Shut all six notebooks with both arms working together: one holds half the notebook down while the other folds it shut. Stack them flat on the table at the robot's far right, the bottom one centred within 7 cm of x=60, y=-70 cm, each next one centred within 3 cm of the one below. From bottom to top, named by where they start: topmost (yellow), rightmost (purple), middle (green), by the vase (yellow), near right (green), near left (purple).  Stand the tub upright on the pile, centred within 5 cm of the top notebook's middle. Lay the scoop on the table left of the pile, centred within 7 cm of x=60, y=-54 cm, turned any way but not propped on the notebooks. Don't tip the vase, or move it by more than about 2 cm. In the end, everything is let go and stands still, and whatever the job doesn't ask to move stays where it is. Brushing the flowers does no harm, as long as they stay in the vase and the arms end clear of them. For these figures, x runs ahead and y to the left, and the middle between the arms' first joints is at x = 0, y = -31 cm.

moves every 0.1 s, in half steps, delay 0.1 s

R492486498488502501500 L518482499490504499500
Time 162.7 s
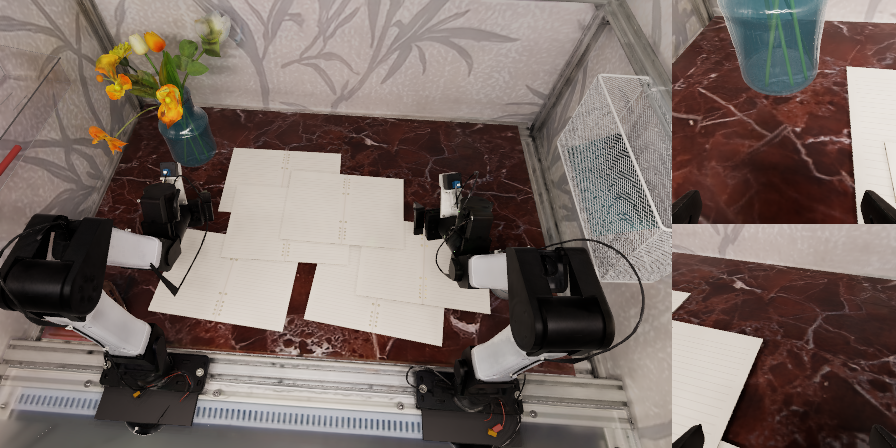C557 R560692390485540590598498518096 L416696394487547587599504512095

R486470499476504501500 L538466496480508499500
R476472499464504502494 L560464496470512498494
R472482500458508504494 L572476496464514498494
R473522486444510505492 L571514482450514499492
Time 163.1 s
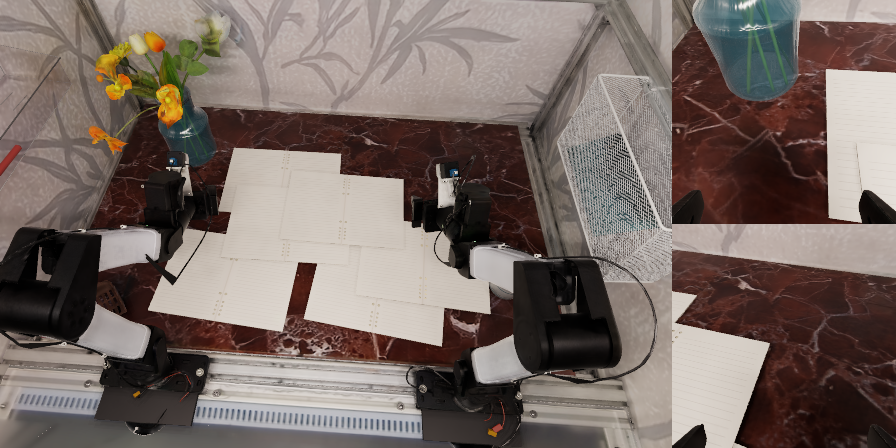C557 R557686392485547587598499518092 L423690395493552585600504506091

R475548475434512504495 L566536470442512499495
R477550475434512504494 L566538468440512502494
R477550475434512502500 L568536470442514499500
R476546471434512502494 L570532468442514499494
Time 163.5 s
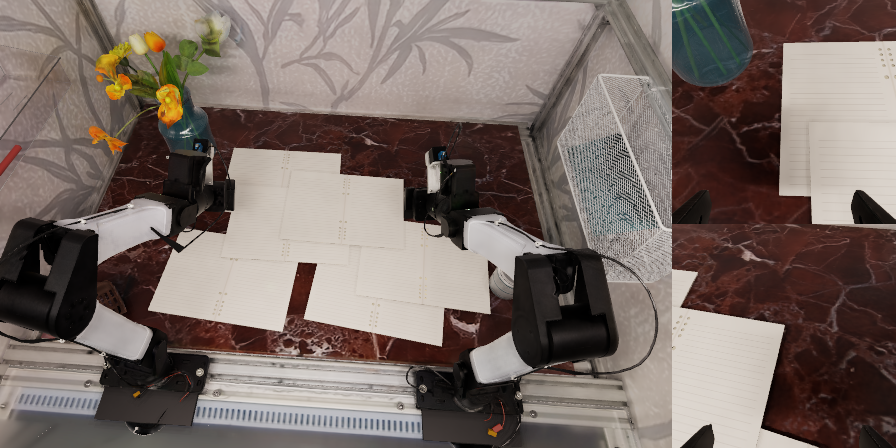C557 R552688392486567573599505514083 L435691395500570571600504496083

R476540469436512502500 L570528468444514499500
R474536469436512502494 L574526466444516499494
R474534465436510502500 L574524466444516499500
R474532465436510502494 L572522464444516497495
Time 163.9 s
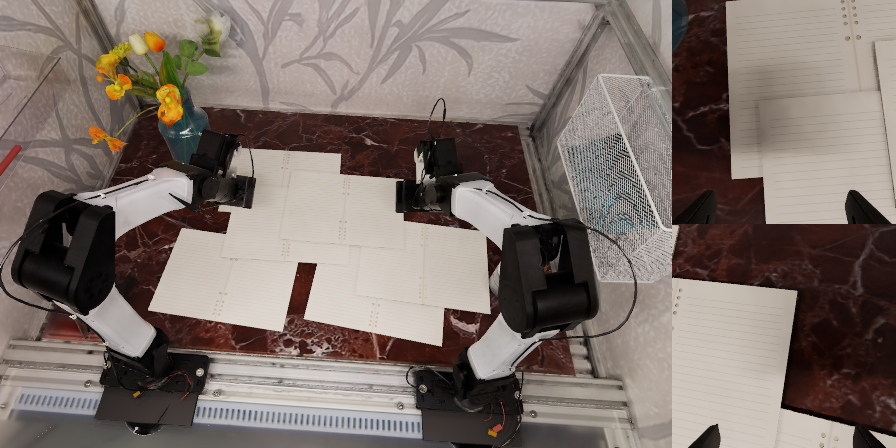C557 R547692392488584552599510508076 L448693394506585552599502486076

R474532461436510504500 L572520462442516497500
R472530460436510504494 L572518460442516499494
R467528458436510504500 L572518458442516499500
R475520457450506503500 L546516457456510501500
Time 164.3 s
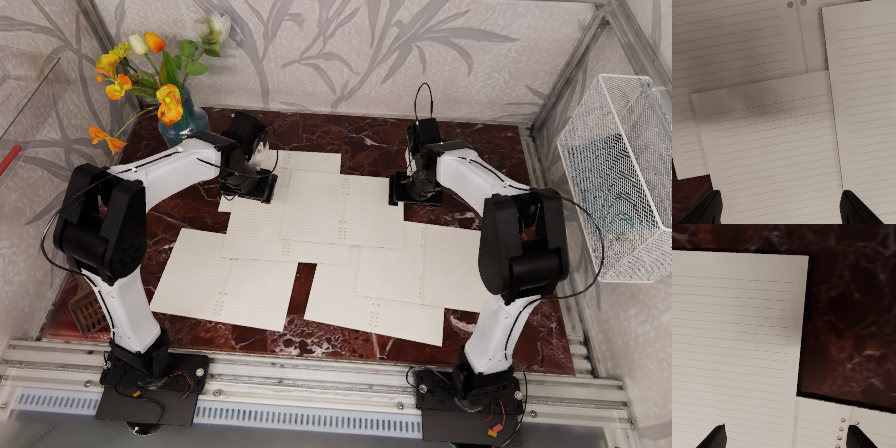C557 R543696392489595529599511500069 L460695394511595530597496477070

R479524455454506503500 L539514456458510500500
R483526457458506502500 L534510458460508500500
R480526467460506504500 L542506469462510500500
R482522471468504504500 L530508470470508500500
